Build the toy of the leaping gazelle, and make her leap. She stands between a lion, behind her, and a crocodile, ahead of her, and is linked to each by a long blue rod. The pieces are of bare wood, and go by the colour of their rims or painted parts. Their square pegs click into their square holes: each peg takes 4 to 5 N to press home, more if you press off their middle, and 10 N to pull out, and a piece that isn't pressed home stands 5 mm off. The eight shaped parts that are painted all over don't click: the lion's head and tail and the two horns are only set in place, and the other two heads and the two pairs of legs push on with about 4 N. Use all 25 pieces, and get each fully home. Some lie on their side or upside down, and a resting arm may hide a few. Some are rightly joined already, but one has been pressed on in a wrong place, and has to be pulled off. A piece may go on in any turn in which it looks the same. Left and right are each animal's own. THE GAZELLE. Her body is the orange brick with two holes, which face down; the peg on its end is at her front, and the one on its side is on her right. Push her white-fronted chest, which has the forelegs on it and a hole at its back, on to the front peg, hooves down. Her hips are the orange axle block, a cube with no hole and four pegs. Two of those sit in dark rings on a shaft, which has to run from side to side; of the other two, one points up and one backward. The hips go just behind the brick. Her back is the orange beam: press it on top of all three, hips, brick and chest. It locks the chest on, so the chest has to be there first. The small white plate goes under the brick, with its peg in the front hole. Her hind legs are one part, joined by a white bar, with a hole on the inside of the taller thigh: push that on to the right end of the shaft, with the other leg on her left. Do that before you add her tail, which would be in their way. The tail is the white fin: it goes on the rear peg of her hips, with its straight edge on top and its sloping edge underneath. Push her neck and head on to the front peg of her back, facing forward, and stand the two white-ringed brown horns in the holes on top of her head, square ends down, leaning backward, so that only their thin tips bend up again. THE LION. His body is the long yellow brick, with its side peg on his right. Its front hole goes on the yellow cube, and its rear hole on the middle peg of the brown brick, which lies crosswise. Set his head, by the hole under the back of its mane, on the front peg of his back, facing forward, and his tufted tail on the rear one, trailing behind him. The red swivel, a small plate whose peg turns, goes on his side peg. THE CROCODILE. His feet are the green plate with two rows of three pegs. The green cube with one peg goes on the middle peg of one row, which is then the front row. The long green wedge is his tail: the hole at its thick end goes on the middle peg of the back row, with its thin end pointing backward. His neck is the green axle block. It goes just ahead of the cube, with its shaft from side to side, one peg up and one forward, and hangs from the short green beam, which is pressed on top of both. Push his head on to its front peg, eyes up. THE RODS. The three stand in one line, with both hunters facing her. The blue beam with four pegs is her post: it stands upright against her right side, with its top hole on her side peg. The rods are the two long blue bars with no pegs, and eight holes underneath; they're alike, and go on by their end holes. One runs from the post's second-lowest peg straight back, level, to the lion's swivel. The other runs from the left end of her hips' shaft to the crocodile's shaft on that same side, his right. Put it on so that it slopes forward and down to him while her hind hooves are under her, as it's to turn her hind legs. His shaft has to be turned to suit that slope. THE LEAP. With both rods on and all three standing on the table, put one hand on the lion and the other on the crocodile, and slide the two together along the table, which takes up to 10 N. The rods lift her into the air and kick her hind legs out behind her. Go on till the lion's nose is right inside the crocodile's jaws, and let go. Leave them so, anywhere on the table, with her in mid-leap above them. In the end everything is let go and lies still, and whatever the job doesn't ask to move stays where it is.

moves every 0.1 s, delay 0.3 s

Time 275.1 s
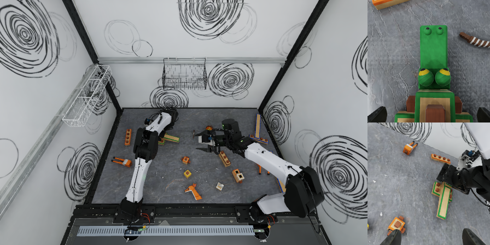C550 R518667357411542520503460592063 L453708399441580513522501598091

R532522526454537500500 L506495496498499500500
R534522524455538501500 L501500496
R535522522456539502500 L500501496
R537523519457541503500 L501500497
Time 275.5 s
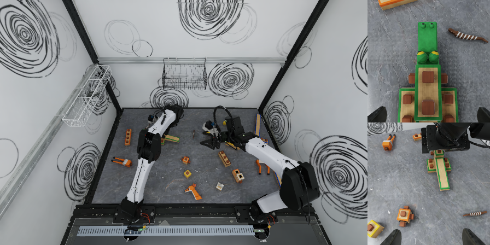C550 R528674368421553530540508591063 L460700399442580515523498597091

R537523518458541503500 L501499497
R538522516459542503500 L501499497
R539521515460543503500 L501499497
R540520512461544504500 L501499498
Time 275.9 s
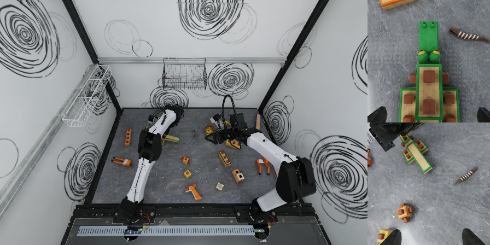C550 R538678374430562534566539564063 L459701399441580514523499597091

R541520510462545504500 L501499497
R542521507463546504500 L501499497
R542521506463546504500 L501499498
R543520503464547504500 L501499497
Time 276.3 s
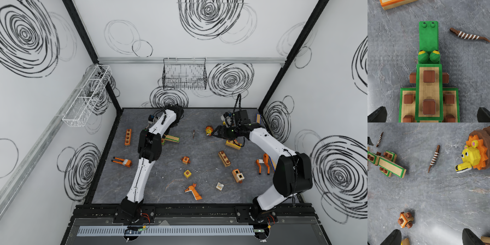C550 R551684380443574536580560506063 L459701398441580514522499597091

R543520501465547504500 L501499497
R543519497466548503500 L501499498
R543519495467548503500 L501499498
R543518493468549502500 L501499498
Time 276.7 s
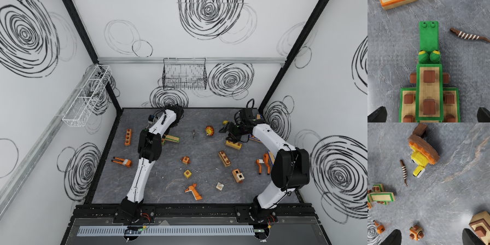C550 R562688382452581534569558457063 L459701398441580514522499597091

R544518491468550502500 L501499498
R544517489468550501500 L501499498
R543516486469551501500 L501499498
R542516484470550500500 L501500498
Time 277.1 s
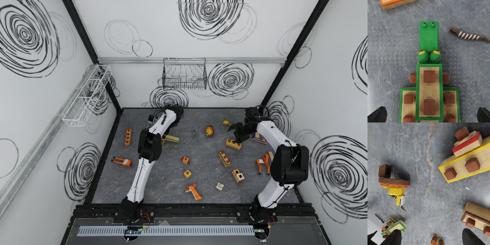C550 R574692383463588529535542416063 L459701398441580514522500597091

R541515483472548499500
R534516487477540499500
R528518491483531498500
R514521490487518498500
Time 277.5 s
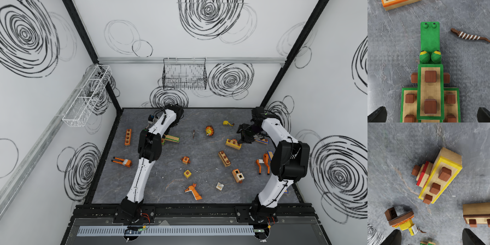C550 R589696381472594520482515403063 L459701398441580513522500598091

R504522490490509498500
R501518490492504499500
R501515490494502499500
R502512490494501498500
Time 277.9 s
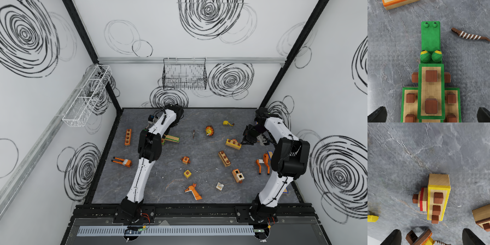C550 R594699381476596516459505409063 L459701398441580513522500598091

R502511489494500498500
R502511490494500498500
R502511490495500498500
R502510490495500499500
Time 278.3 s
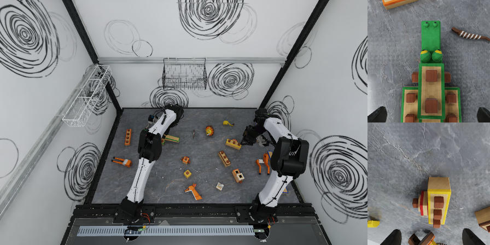C550 R594701381476596516457504410063 L459701398442580513522500598091

R502510489495499499500
R501510489494499499500
R501510489494499498500
R501510489494499499500
R501510489494499499500
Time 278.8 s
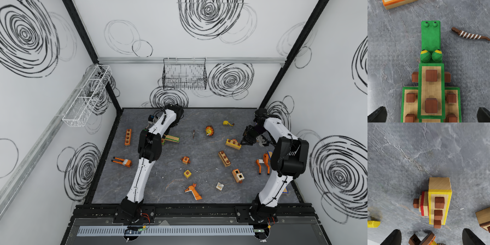C550 R594701382476596516456504410063 L460701398442580513522500598091

R501510489494499498500
R501510489494499498500
R502510489494499499500
R502510489494499499500
R501510489494499499500
R501509489495499499500
R501509489495499499500
R501509489495499498500
R501509489495499499500
R501509489495499499500
R501509489495499498500
R501509489494499499500
R501509489494499499500
R500510491496500499500
R499512494497500499500
R497521493495500499500
R495527491494499498500
R496526489494499498500
R496527489494499498500
R498525492495500498500
R498524493495500498500
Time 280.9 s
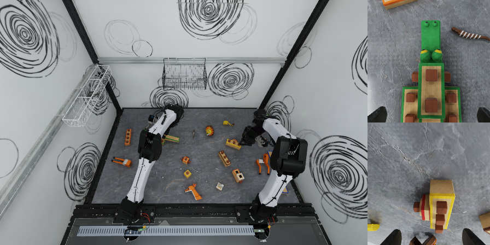C550 R593705382476596516456504410063 L460701398442580513522500598091

R498524492495499498500
R498522491495499498500
R498520491495499498500
R498519491495500498500
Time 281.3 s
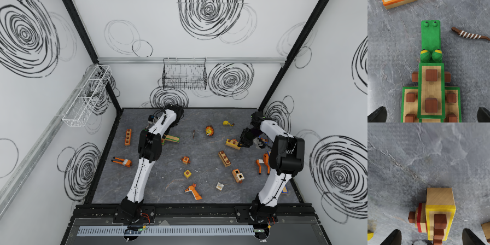C550 R592709382476596515456503410063 L460701398442580513522500598091

R498520491495500498500
R499519490495500498500
R500516489495499498500
R500513489495499498500
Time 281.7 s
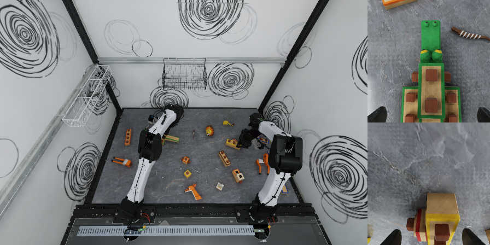C550 R591712383476596516456504410063 L460701398442580513522500598091

R501512489495499498500
R501512488494499498500
R501512488494499498500
R500512487494499498500
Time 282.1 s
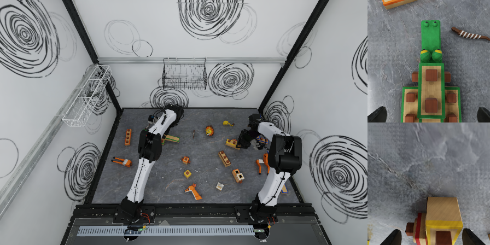C550 R591713383476596517456504410063 L460701398442580513522500598091

R500511487494499498500
R501511488494499498500
R501511488494499498500
R501511488494499498500
R501511488494499498500
R501510488494499498500
R500509488495499498500
R500507490496499499500
R500505491497499499500
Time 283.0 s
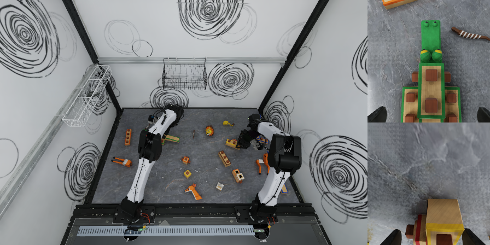C550 R591715383476596515456503410063 L460701398442580513522500598091

R500503493
R500503493
R500502494
R500502494
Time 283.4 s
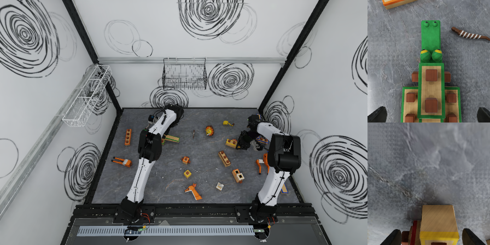C550 R591716382477596513456502410063 L460701398442580513522500598091

R500502494
R500502494
R500502494
R500502494
R500502495
R499500498
hold
R500499500500500500460
R500499501500500500460
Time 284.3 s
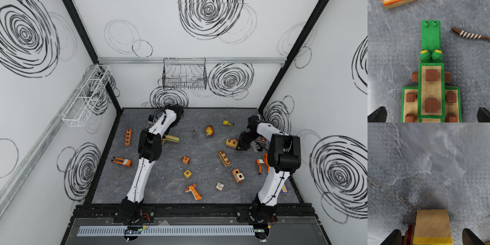C550 R591716380477597511456500410063 L460701398442580513522500598091

R500499501500500500475
R500499501500500500487
R500499501500500500487
R500499501500500500487
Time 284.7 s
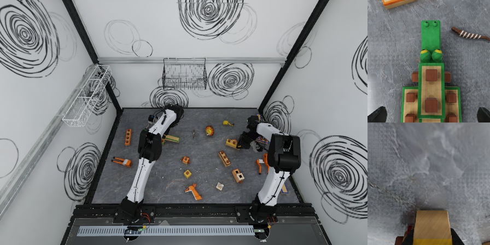C550 R591716380477597511456500410031 L460701398442580513522500598091

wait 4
R500490496499499500490
R499481492497499500490
R494469489497494500490
R489459489499489500490
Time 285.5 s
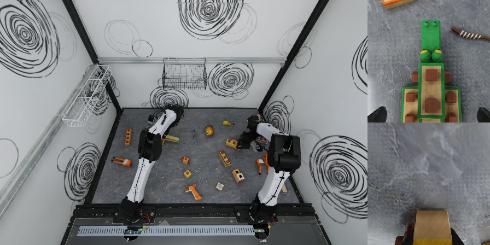C550 R591716380477597510456499410031 L460701398442580513522500598091

R476452482502478501490
R466448474503469501490
R457452467505460501490
R453459464507456502490
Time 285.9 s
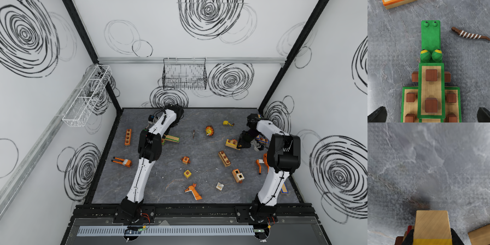C550 R589711377477597504462494408031 L460701398442580513522500598091

R455476461507456503490
R459490461506457503490
R472504467504469503490
R481510477503479503490
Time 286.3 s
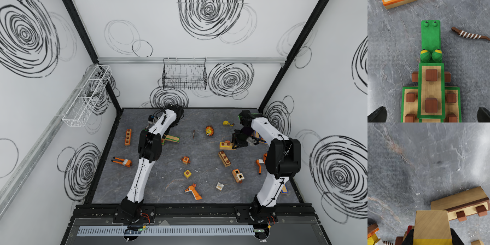C550 R572698368477597497507499400031 L460701398442580513522500598091

R491511488503490503490
R496508496503495503490
R498502501504498503490
R497498503505499503490
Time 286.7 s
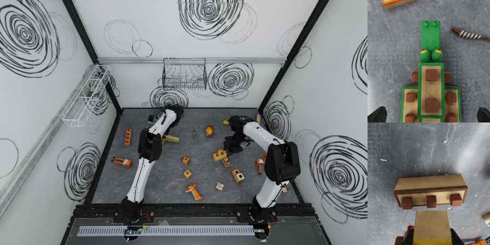C550 R564702358479597489532496405031 L460701398442580513522500598091

R497497503504499503490
R498496502504500503490
R498496502504500503490
R498496502504500503490
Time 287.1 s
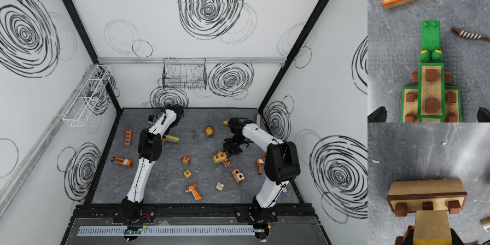C550 R564704357479597488534496406031 L460701398442580513522500598091

R498495501504500503490
R498495501504500503490
R498495501503500503490
R498494502503500503490
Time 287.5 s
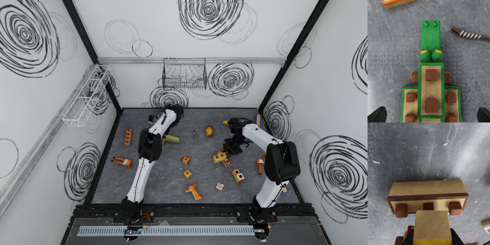C550 R564705357479597489535497406031 L460701398442580513522500598091

R498494502504500503490
R498494502504500503490
R498494502504500503490
R497494502504500503490
R498494502504500503490
R498494502503500503490
R498494501503500502490
